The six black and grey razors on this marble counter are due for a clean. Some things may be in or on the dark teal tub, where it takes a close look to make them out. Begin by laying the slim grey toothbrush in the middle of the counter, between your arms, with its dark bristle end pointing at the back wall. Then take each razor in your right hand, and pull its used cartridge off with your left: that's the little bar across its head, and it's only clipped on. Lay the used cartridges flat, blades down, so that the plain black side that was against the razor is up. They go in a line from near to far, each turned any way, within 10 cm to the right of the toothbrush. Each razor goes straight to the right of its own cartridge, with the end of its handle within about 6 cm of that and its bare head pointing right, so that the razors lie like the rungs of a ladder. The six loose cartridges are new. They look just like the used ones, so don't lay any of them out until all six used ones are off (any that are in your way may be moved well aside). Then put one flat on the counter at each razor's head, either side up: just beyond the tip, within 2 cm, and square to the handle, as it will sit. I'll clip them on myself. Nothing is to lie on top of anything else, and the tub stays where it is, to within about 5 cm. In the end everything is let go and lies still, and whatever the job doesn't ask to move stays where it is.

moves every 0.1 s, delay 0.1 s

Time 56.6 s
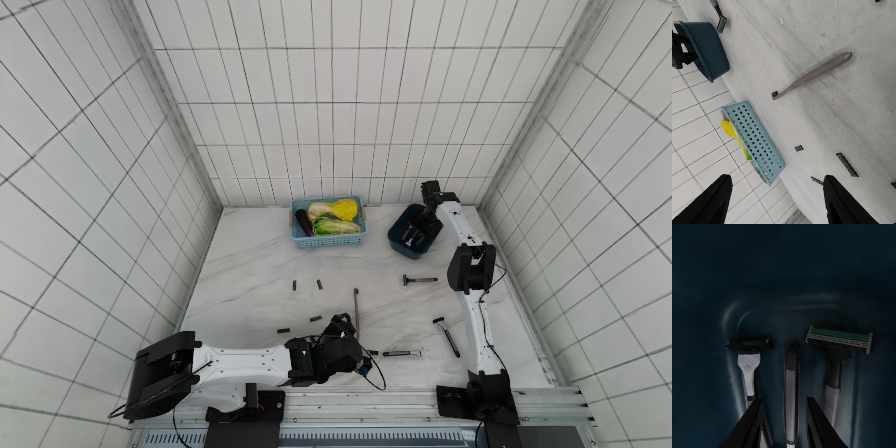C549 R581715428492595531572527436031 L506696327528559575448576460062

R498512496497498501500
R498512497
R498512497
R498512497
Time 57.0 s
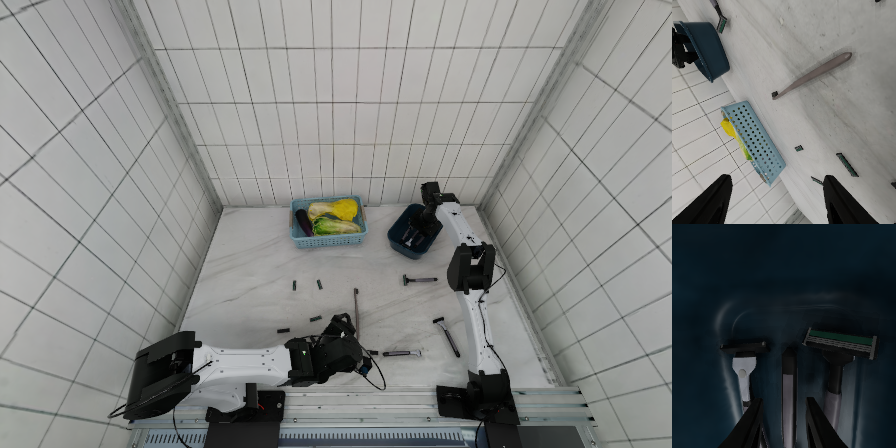C549 R581717427492595530572526436031 L506696327528559575448576460062

R498510497
R498508497
R498507496
R498508495
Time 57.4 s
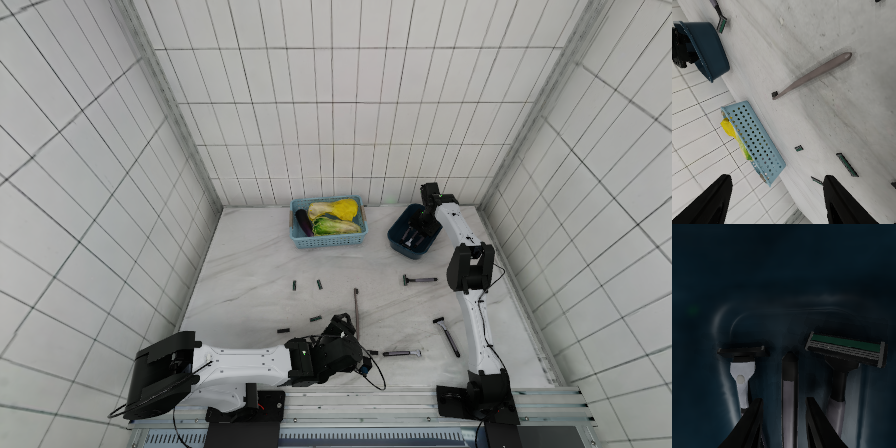C549 R581718428492595530572527436031 L506696327528559575448576460062

R498508494
R498508495
R499507495
R499503496
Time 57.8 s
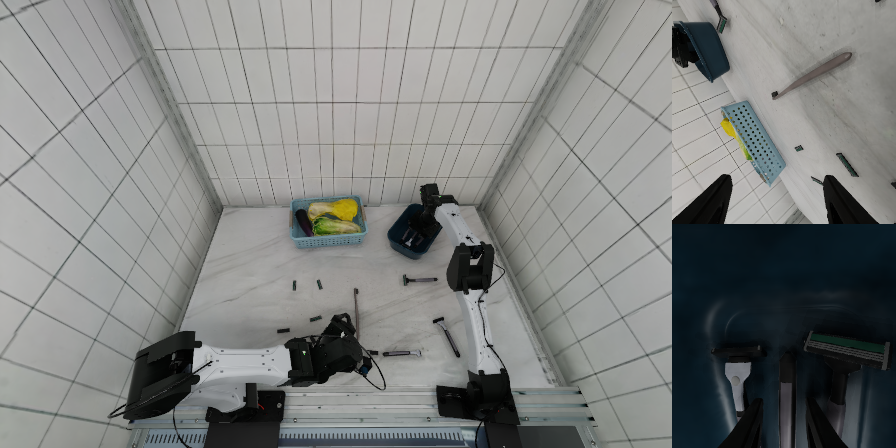C549 R581719428491595529573526437031 L506696327528559575448576460062

R499502497
R500501497
R500500498
R500501498
R500500498
R500501498
R500501498
R500500498
R500501498
hold
R500500499500501499469
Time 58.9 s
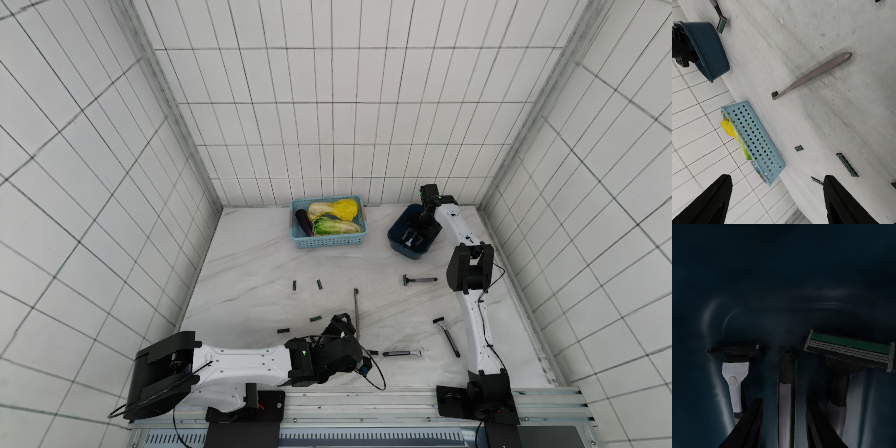C549 R581720427491595529573526437031 L506696327528559575448576460062

R500500499500501499469
R500498500501501500488
R500498500500500500489
R500498500500500500489
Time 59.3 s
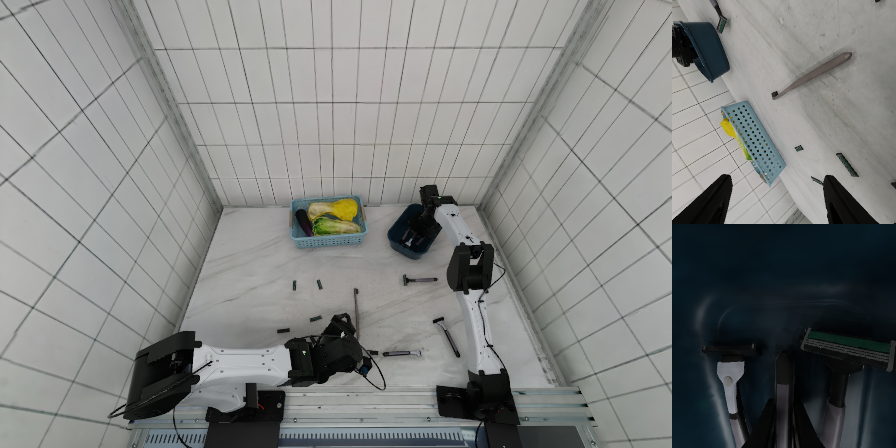C549 R581720427491596528573526437012 L506696327528559575448576460062

R500498501
R500497502
R500498502
R500497502
R500498503
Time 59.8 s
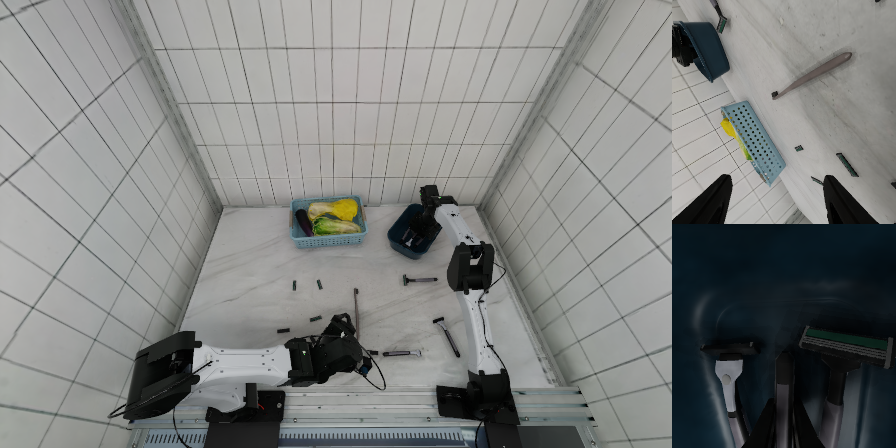C549 R581720426491596527573525436012 L506696327528559575448576460062

R500498503
R500499504
R500499503
R500499503
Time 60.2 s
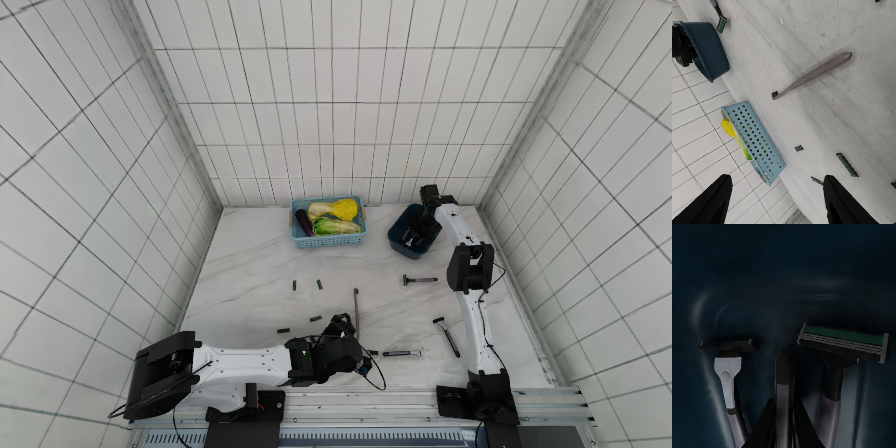C549 R581720426491596527573525436012 L506696327528559575448576460062

R500500503
R500499503
R500499503
R500499502
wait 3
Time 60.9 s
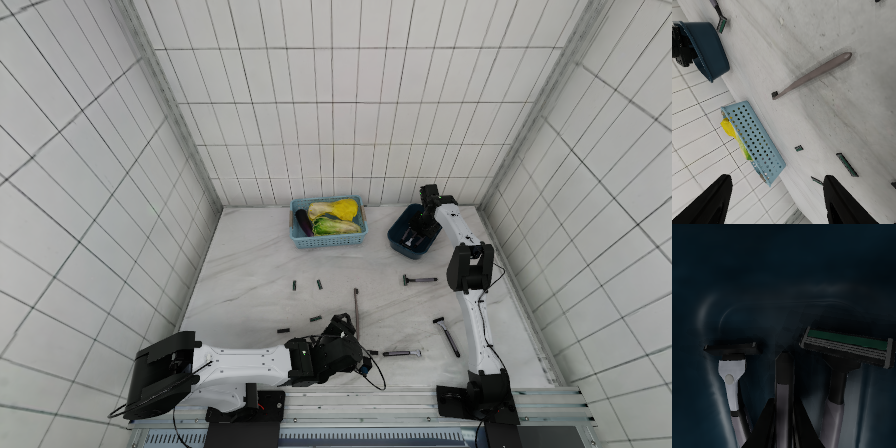C549 R581720427491595528573526437012 L506696327528559575448576460062

hold
hold
R499497499501500500490 L506499501
R498493500 L513497503500501500500
R497480501504500500490 L527494507500503500500
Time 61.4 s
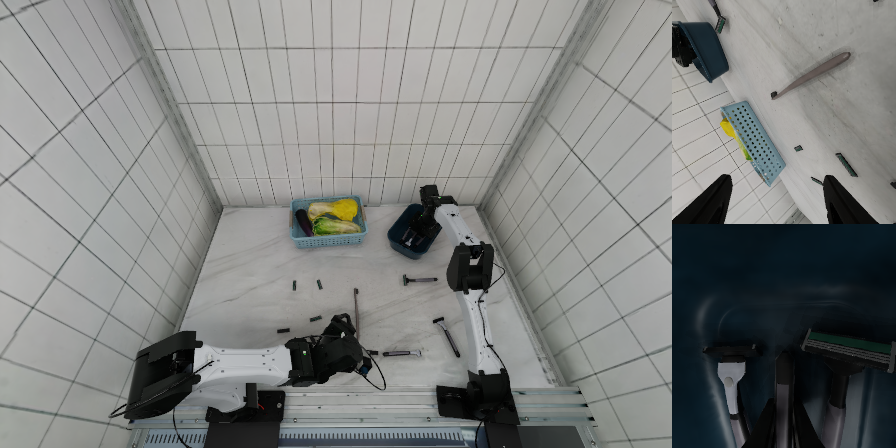C549 R581720427491595528573526437012 L506698327527560575446574460062

R497469503506500500490 L542487510500505498500
R498466503507500500490 L542484510501505496500
R499455504509500500490 L544486512502506496500
R498445504511500500490 L544488513502506497500
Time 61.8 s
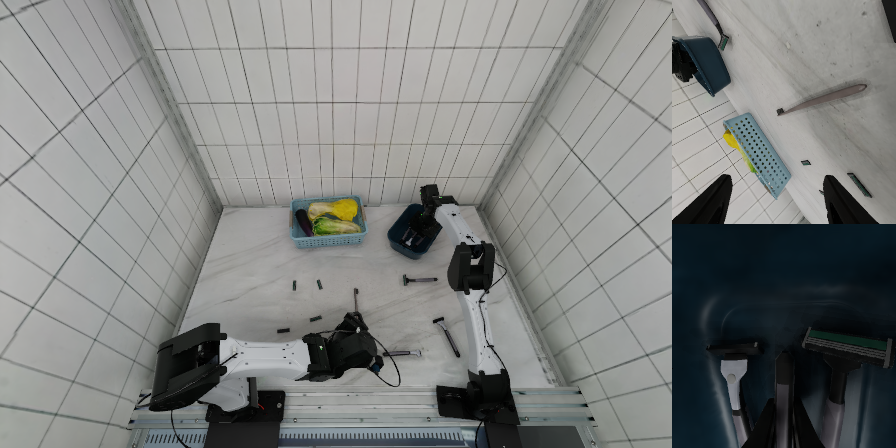C549 R581719427491595529573527437012 L515697329529562573445573460062

R497437505513500501490 L550490515502507497500
R497444504512500501490 L543488512502506496500
R491445499511499499490 L543489512503507496500
R486447494510497498490 L545491513503507496500
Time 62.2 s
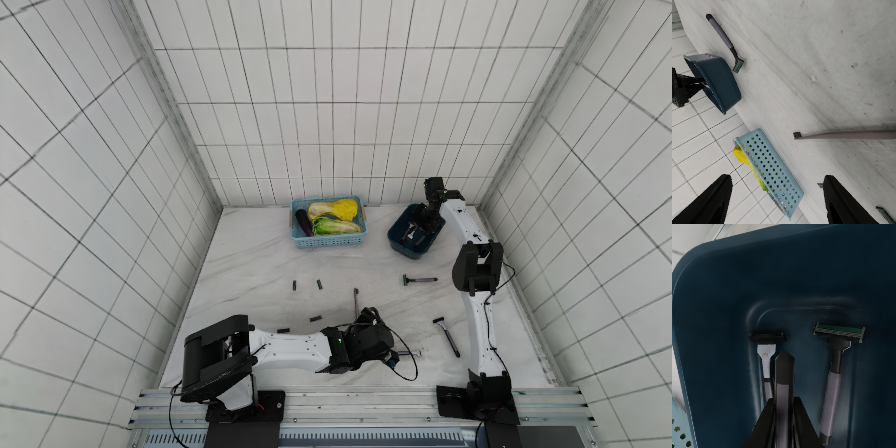C549 R581706428490592538573532440012 L528698332533562572443573463062

R485453493508497497490 L541492513503506497500
R476456488506493495490 L535492511503505497500
R471461482504491492490 L527491509503505497500
R475468480502491491490 L522490508502504497500
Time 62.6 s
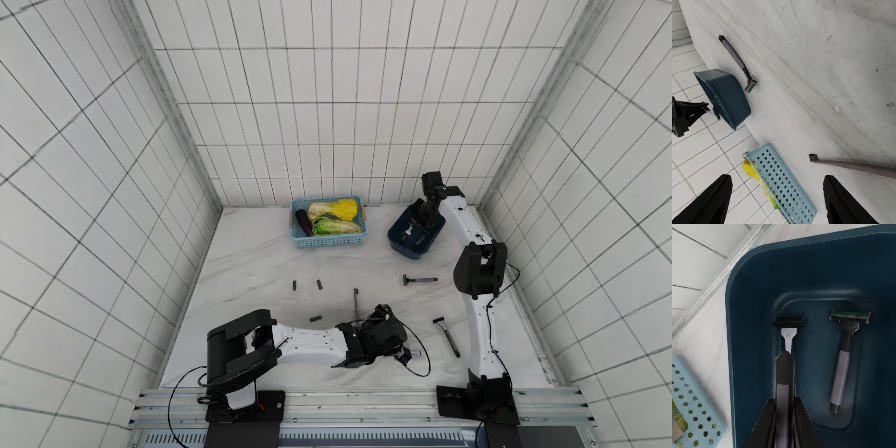C549 R574698425492591541577532445012 L537699335536561571441574466062

R472472474500489489490 L517491506502503497500
R473475471499488488490 L513490505502502497500
R477478471498489488490 L511490504502502497500
R476479467498488487490 L510490503502502497500
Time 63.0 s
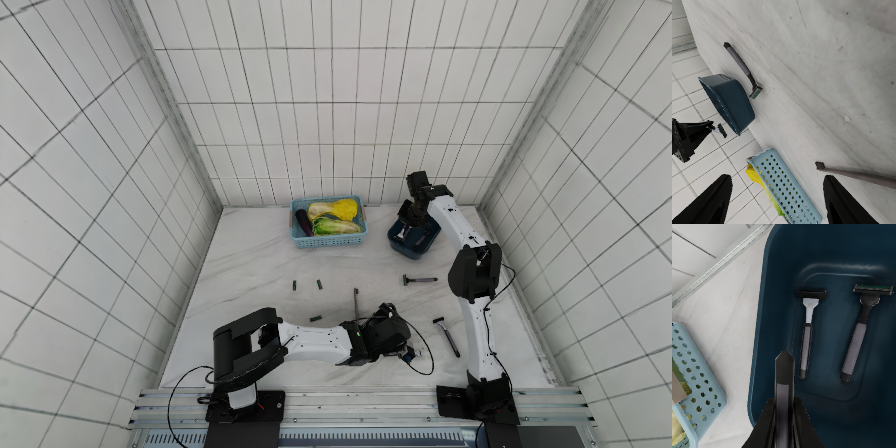C549 R564695418496592538586523455012 L539699336537561570441574467062

R475479465498487485490 L509490504502501497500
R482479469498489487490 L509490504502501497500
R481479469499488486490 L508492503502501497500
R482481466499487485490 L505495502
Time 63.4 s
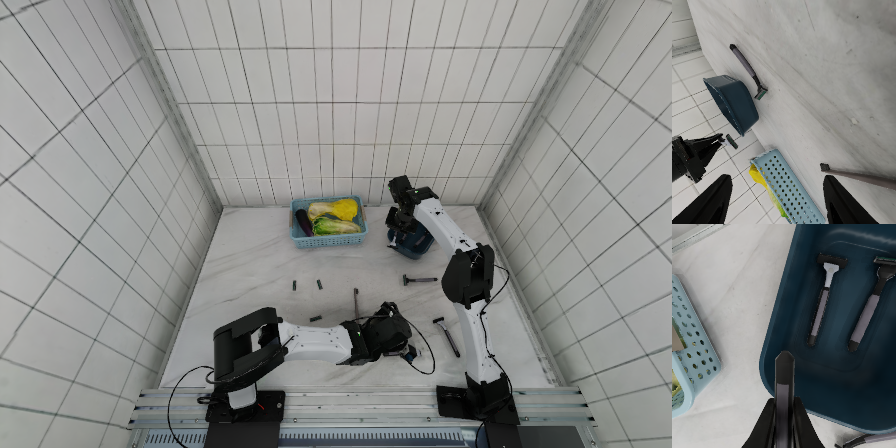C549 R554694410502594534594510466012 L541697336539559571443576469062

R488481471499489487490 L502498501
R485481468499487486490
R484483466500486485490
R491484472500489487490
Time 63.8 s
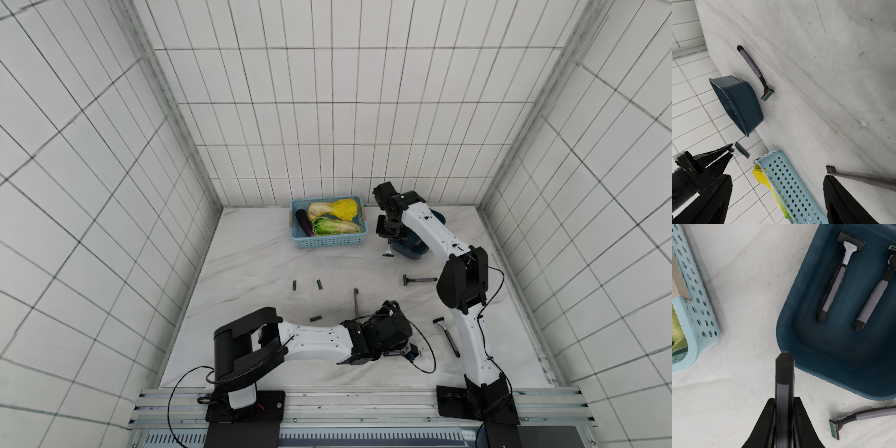C549 R547694401510594532598497479012 L541696337540558571443576470062

R489485469500487486490
R488486469501486485490
R488490462501484482490
R486491460501482481490
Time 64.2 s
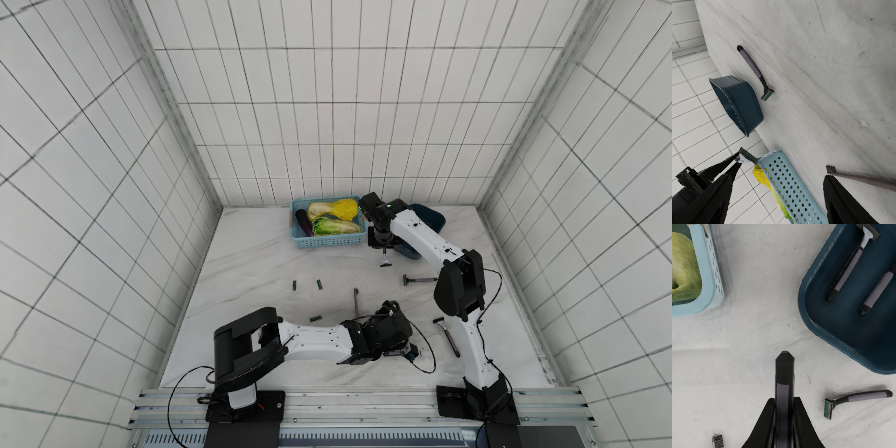C549 R542695393517593532599485492012 L541696337540558571443576470062

R486492461502481481490
R489493464503481482490
R494496465504481482490
R495496467504482482490
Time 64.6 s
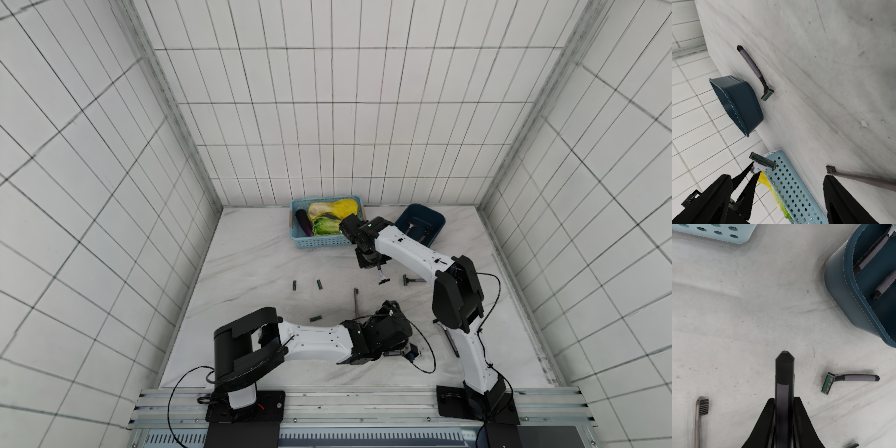C549 R536699379527590533593467514012 L541696337540558571443576470062

R498491480505487488490
R499491483506488489490
R502491483506489490490
R504491482505489489490
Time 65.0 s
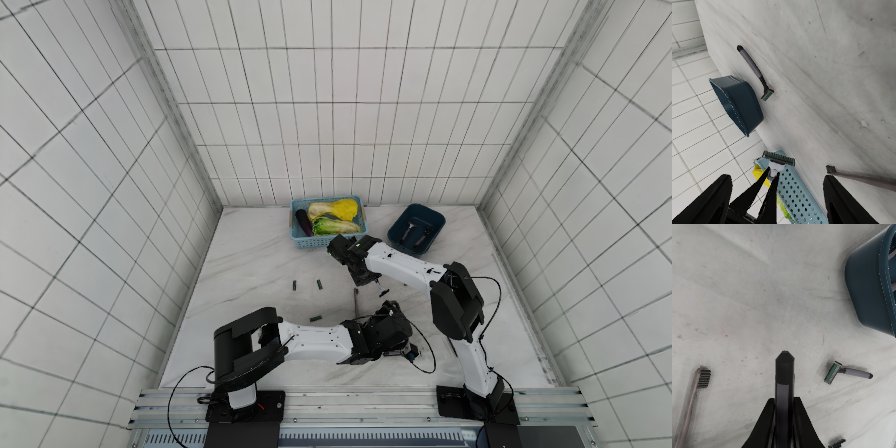C549 R533703370533586539584454529012 L541696337540558571443576470062

R502489487505492492490
R501489489505493494490
R504488491505494494490
R506488490504494494490
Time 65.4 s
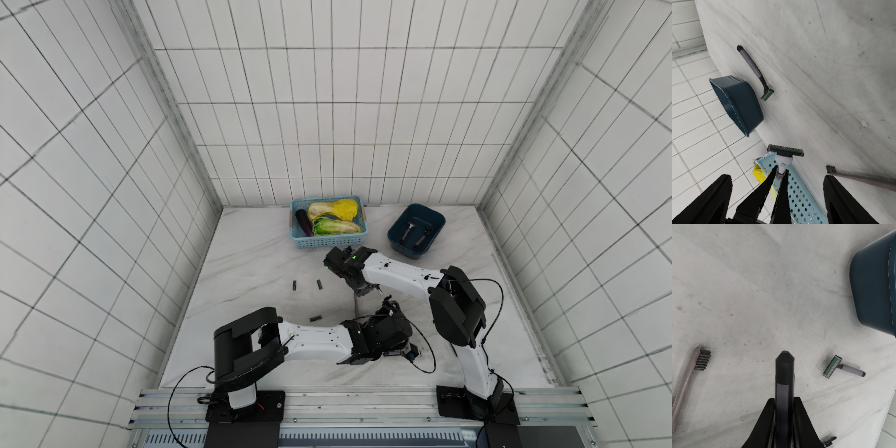C549 R532705365536583543578448535012 L541696337540558571443576470062

R504488491504494495490
R503488491504495495490
R504487494504496496490
R504487494504496496490
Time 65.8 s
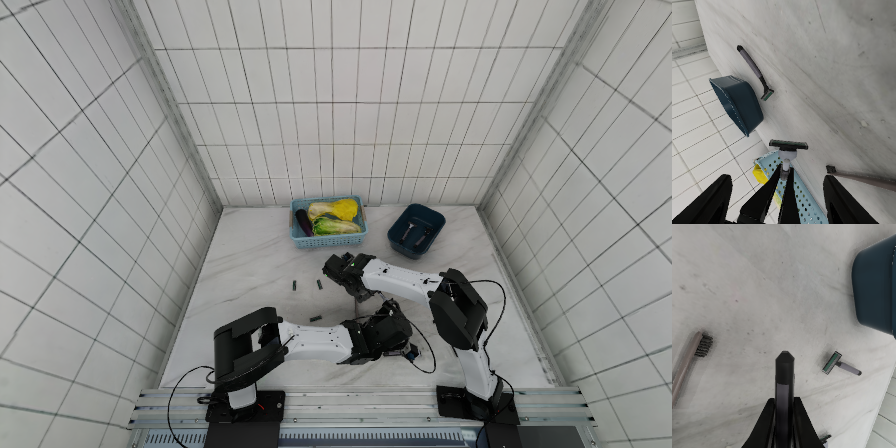C549 R532706363537581545574445539012 L541696337540558571443576470062

R505488493504496496490
R505488493504496496490
R504487495504497497490
R504486498503498498490
